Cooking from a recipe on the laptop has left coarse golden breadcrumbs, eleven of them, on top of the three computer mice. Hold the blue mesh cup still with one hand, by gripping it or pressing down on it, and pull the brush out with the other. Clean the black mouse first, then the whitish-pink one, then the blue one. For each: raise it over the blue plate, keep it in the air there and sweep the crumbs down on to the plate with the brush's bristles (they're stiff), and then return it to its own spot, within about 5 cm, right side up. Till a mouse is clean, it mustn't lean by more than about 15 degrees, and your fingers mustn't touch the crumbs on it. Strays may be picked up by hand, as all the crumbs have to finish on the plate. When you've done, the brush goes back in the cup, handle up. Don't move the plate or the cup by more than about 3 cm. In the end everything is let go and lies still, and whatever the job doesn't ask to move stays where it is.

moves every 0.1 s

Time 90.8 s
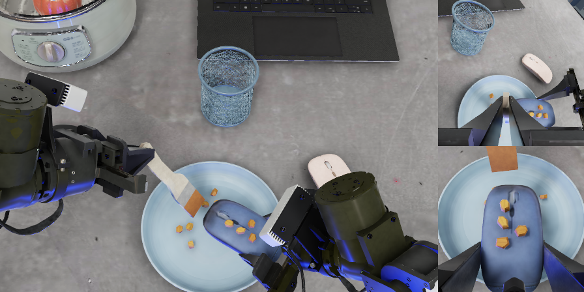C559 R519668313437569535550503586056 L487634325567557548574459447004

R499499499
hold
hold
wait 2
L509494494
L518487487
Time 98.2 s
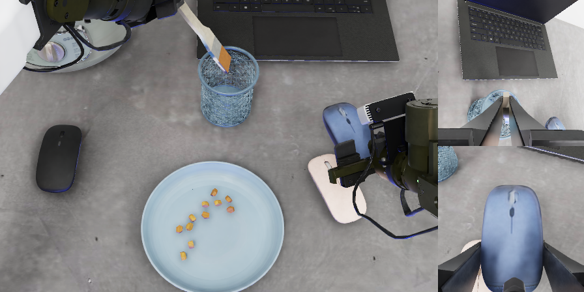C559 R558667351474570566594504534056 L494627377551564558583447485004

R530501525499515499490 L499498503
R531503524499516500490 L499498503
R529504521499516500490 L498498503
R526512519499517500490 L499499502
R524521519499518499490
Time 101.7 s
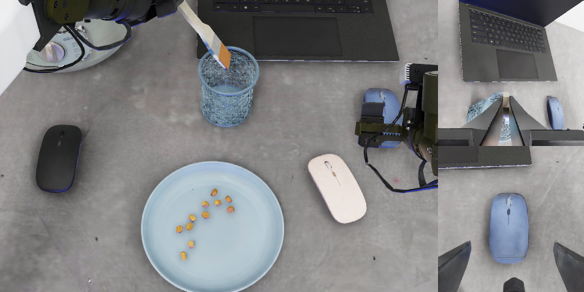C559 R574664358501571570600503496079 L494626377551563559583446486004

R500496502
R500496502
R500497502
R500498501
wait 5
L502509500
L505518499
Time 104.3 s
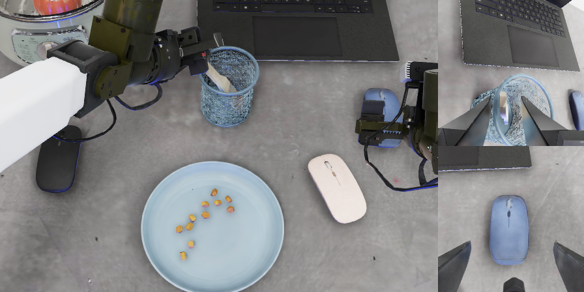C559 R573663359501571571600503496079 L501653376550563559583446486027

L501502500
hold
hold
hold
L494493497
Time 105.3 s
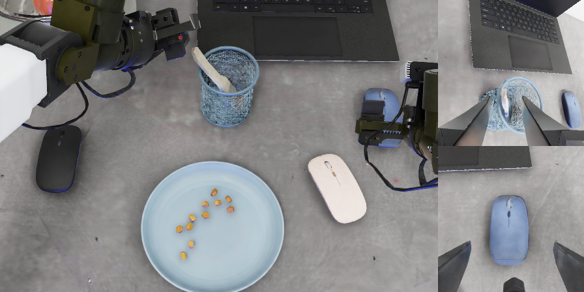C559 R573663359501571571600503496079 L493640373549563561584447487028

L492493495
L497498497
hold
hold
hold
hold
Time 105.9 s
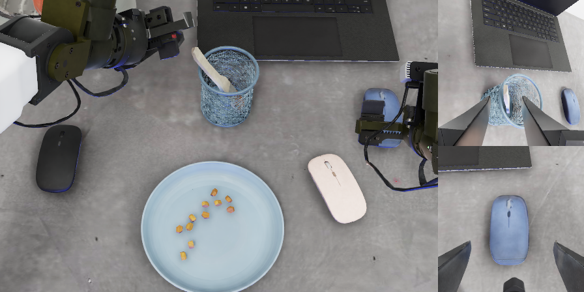C559 R573663359501571571600503496079 L492639371549563560584447486028

hold
hold
hold
hold
hold
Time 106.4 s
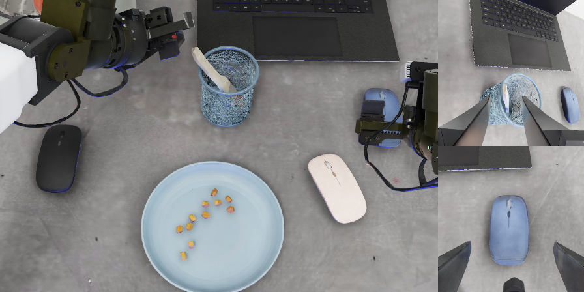C559 R573663359501571571600503496079 L492639371550563559584447486028

hold
hold
hold
hold
hold
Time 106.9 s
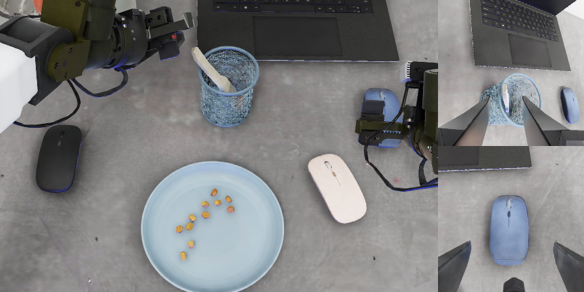C559 R573663359501571571600503496079 L492639371550563559584447486028

done
